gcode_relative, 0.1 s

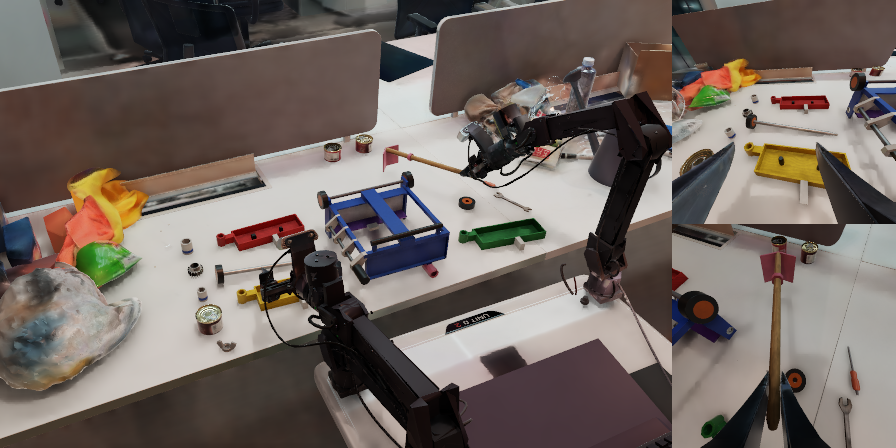R 400 -204 117, 61 34 -71, 46 -89 -4, 12. L 239 338 120, 96 13 -24, 12 -99 -6, 88. Camera -663 619 930, 73 -32 -60, -40 -92 0

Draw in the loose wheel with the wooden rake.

T1 G91 G1 X8.9 Y5.0 Z1.2 A0.0 B0.0 C-0.2 S0.0
